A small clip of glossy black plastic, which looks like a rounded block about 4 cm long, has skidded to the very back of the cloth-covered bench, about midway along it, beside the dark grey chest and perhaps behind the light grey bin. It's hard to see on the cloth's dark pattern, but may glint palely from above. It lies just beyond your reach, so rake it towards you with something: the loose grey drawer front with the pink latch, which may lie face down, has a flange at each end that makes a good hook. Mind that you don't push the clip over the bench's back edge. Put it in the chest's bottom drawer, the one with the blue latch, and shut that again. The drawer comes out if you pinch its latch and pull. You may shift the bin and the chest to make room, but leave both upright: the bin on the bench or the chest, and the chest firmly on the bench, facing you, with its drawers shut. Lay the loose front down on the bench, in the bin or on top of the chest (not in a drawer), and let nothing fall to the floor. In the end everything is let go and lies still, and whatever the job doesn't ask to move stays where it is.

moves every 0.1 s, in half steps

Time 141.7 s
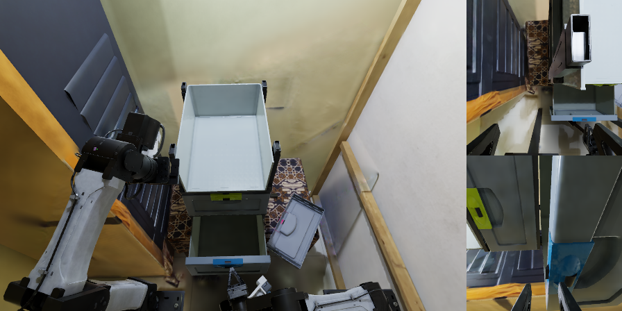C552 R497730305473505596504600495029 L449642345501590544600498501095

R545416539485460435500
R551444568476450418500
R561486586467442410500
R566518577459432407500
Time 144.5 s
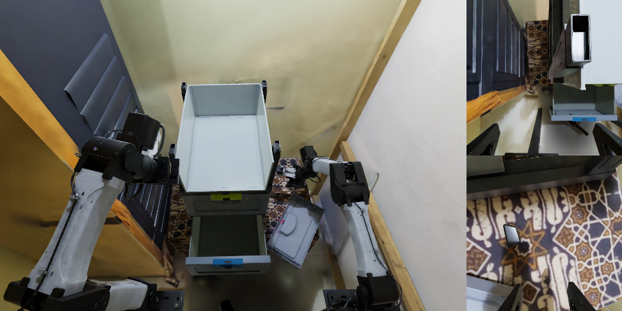C552 R565756413461589521517484597047 L449642345501590544600498501095

R465540414465486521500
R466538416465490521500
R466538418463492521500
R466538418464494523500
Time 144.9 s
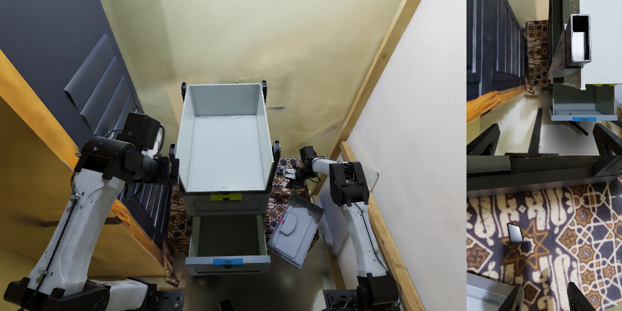C552 R564757411460590518513486598047 L449642345501590544600498501095

R468534424465494521500
R471520440473496518500
R477502460481498515500
R482490479489500513500
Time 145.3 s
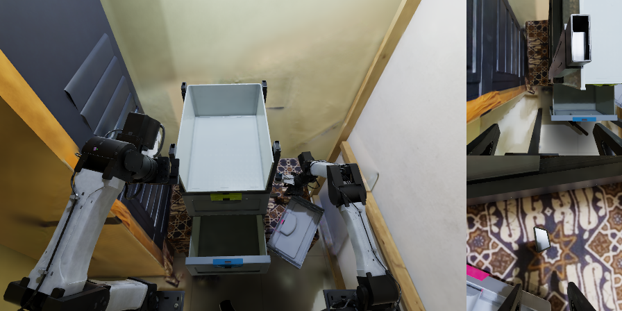C552 R561762404454589507512498599047 L449642345501590544600498501095

R489490489495500508500
R496492496496500504500
R500494500
R502496502
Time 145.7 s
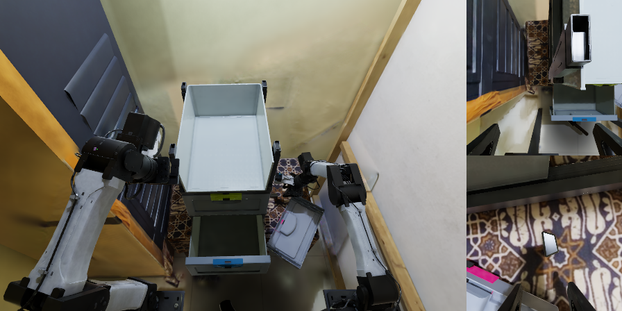C552 R560761402452587504511501599047 L449642345501590544600498501095

R502496506
R503496508
R503496508
R503496508
R503498508
R502498506
R502500504
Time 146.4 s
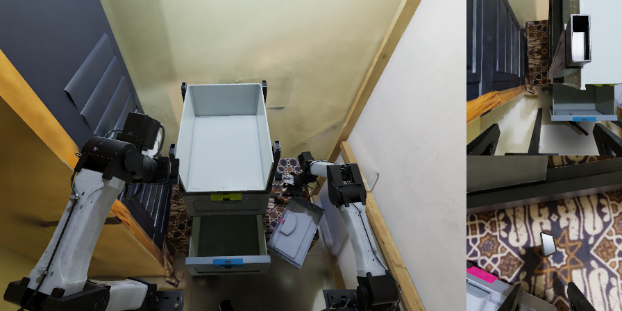C552 R560761403451587505511501599047 L449642345501590544600498501095

hold
hold
R490516505
R481532507
R469550508
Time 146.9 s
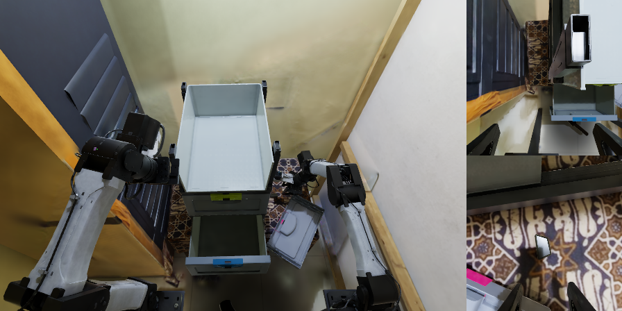C552 R559761405451587507511498599047 L449642345501590544600498501095

R460568501
R459574493
R465568495
R476556496
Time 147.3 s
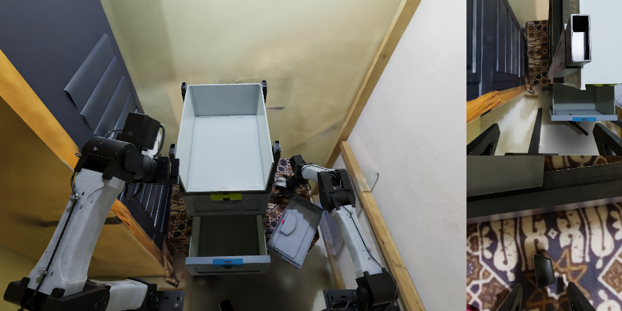C552 R552770405451587505510500599047 L449642345501590544600498501095

R482548499
R486542497
R488540495
R491534491
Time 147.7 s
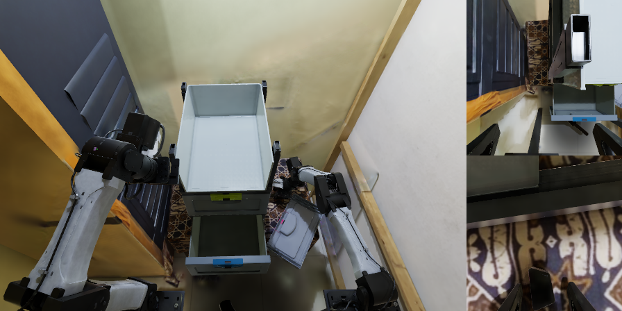C552 R550774406451587506511499599047 L449642345501590544600498501095

R495526490
R499520492
R499518492
R499518492
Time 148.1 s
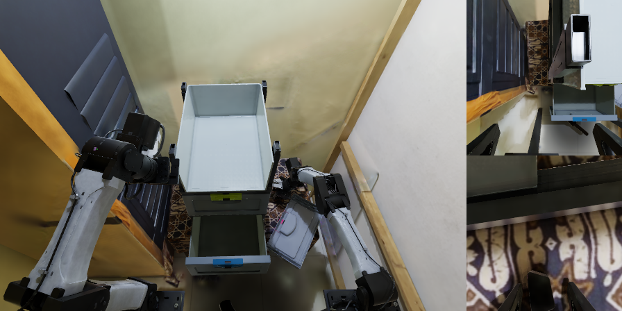C552 R550775406451587506511499599047 L449642345501590544600498501095

R501518490
R499514492
R500506496
hold
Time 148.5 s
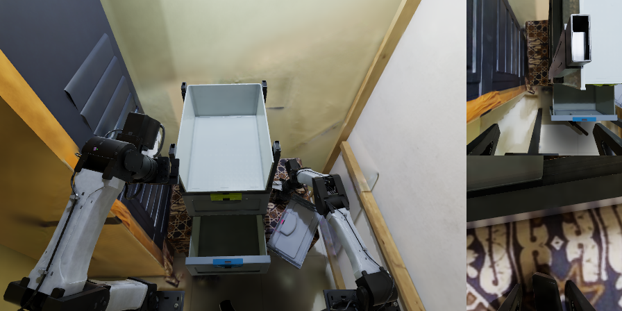C552 R550777405452588505512501599047 L449642345501590544600498501095

hold
R500500500500500500460
R500500500500500500460
R500500500500500500473
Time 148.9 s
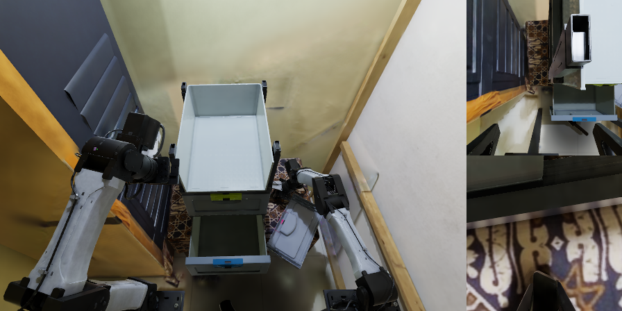C552 R549777405452588505512501599022 L449642345501590544600498501095

R500500500500500500480
R500500500500500500480
R500500500500500500480
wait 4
R506482500
R512464499
R518444499
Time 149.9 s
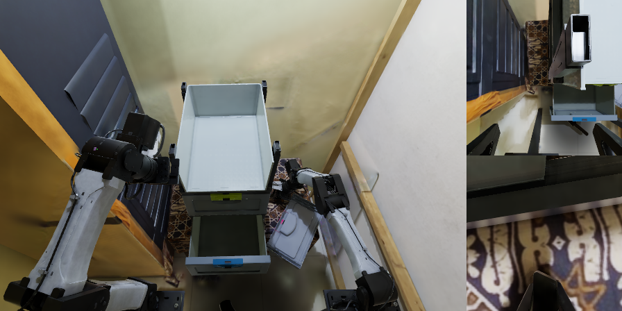C552 R550777404452588504512502599022 L449642345501590544600498501095

R522426502
R525400508
R529378514510500503490
R537362509512500503490
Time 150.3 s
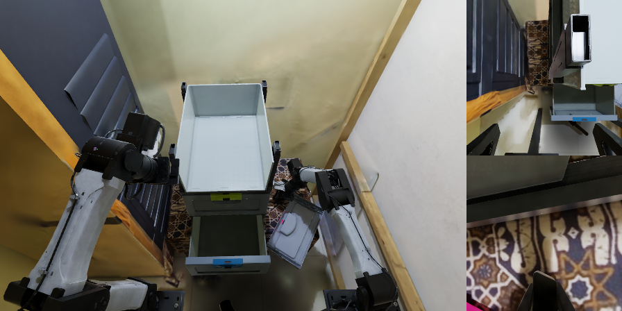C552 R552770399453588500512506599022 L449642345501590544600498501095

R538356505514500503490
R535352483514500503490
R533348459512502503490
R529346432512504503490
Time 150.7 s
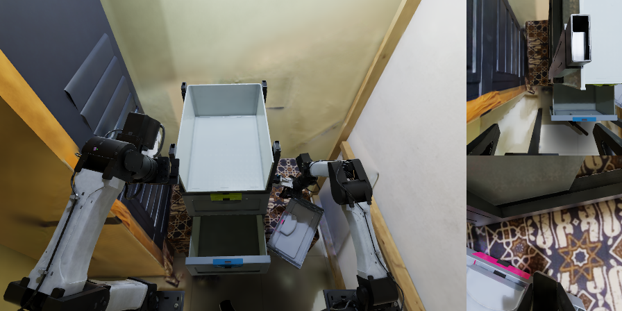C552 R557751391453588501514506599022 L449642345501590544600498501095

R526342424514506503490
R519352408518504501490
R515364401520502498490
R505388379519496493490
